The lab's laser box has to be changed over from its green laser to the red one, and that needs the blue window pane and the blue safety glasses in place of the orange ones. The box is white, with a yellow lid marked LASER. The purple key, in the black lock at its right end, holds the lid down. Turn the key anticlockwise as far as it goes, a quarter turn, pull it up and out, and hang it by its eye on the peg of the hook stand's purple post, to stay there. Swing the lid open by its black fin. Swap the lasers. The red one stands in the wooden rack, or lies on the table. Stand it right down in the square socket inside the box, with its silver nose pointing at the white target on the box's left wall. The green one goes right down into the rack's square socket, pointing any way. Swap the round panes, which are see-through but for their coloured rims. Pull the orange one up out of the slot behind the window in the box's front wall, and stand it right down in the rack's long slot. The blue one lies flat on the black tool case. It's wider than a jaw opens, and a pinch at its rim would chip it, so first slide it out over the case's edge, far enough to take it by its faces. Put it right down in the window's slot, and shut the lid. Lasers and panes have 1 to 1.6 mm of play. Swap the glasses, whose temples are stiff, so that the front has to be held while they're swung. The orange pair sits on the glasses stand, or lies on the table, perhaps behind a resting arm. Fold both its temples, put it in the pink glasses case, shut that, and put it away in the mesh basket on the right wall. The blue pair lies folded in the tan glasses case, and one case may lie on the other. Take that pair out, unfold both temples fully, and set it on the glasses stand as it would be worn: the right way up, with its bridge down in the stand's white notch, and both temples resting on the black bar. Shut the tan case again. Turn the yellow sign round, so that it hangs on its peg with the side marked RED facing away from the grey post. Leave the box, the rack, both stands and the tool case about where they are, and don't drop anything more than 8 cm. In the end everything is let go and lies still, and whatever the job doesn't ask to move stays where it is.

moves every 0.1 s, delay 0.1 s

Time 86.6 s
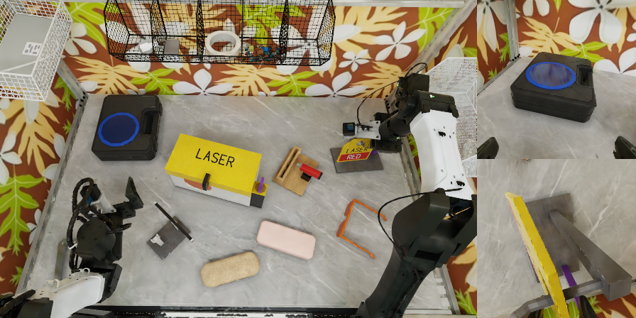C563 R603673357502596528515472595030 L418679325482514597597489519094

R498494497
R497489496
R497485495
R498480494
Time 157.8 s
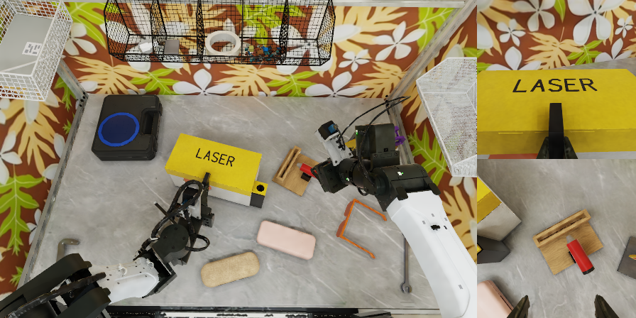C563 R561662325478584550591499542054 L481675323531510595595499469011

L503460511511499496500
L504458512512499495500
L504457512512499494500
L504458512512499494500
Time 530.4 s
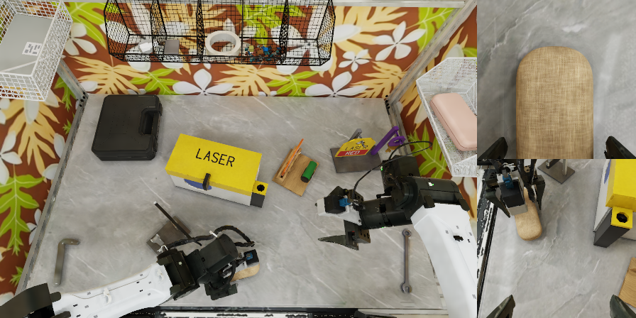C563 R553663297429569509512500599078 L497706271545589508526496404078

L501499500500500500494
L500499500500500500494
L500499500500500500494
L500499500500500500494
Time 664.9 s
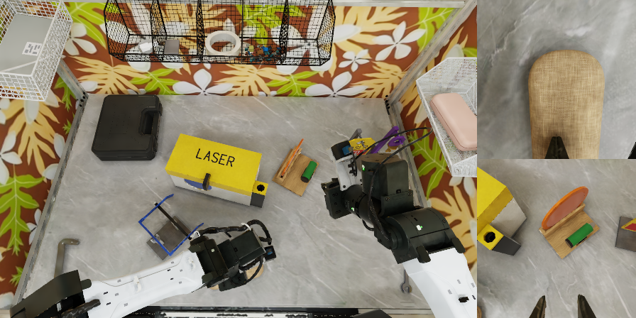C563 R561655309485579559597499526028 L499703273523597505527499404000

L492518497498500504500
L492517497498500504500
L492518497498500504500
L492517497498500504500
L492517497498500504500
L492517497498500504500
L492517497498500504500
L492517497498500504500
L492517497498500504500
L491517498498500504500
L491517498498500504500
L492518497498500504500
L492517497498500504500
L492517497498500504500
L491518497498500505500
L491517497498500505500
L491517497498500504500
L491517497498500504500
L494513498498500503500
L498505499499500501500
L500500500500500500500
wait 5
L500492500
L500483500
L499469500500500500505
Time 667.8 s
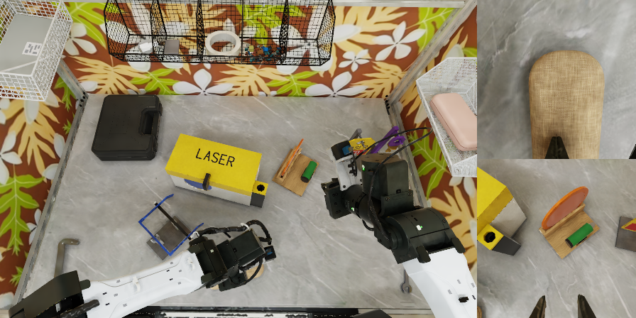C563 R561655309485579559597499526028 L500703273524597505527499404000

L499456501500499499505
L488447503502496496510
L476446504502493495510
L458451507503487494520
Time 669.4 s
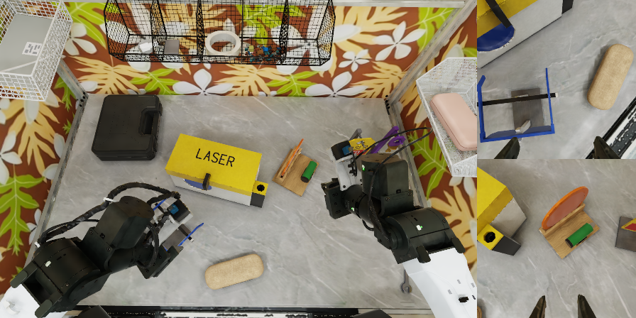C563 R561655309485579559597499526028 L465661282539586532566498425060

L502494499
L502494500
L502494500
L502494500
L502494500
L502494500
L502494500
L501494500
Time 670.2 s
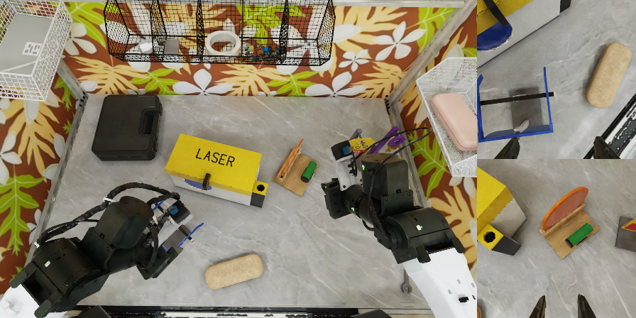C563 R561655309485579559597499526028 L465661282540586531565497424060

L501495501
L500496501
L500498501
L500498501
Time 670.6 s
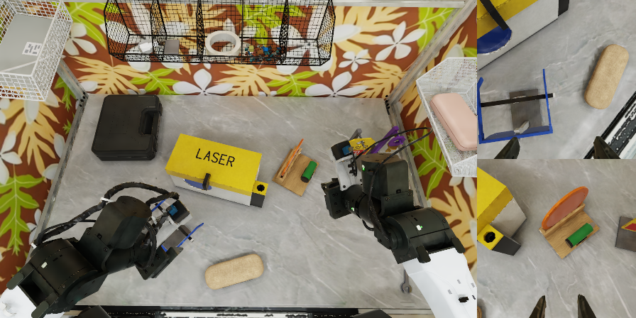C563 R561655309485579559597499526028 L465660282541586531564497423060

hold
hold
hold
hold
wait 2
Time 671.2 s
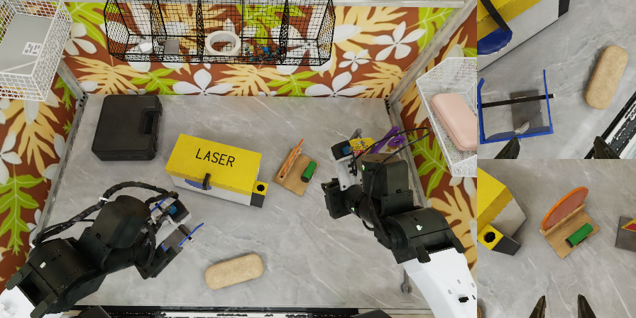C563 R561655309485579559597499526028 L465660282542585531564497423060

hold
hold
hold
hold
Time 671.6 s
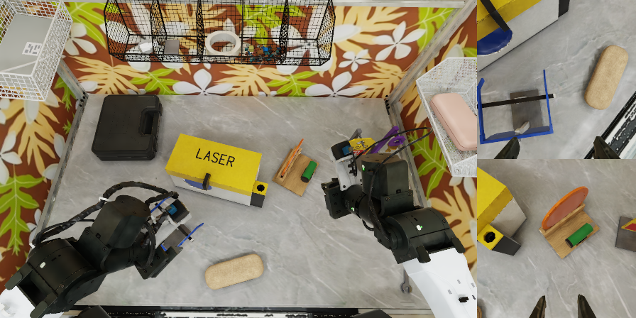C563 R561655309485579559597499526028 L465660282542585531564497423060

hold
hold
hold
hold
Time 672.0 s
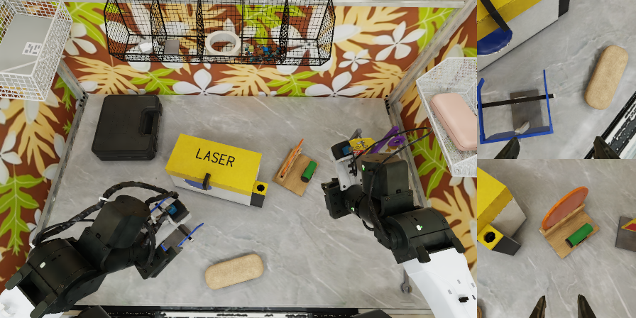C563 R561655309485579559597499526028 L465660282542585531564497423060

hold
hold
hold
hold
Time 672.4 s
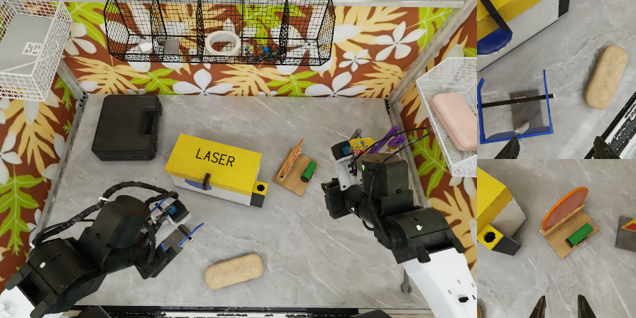C563 R561655309485579559597499526028 L465660282542585531564497423060

done
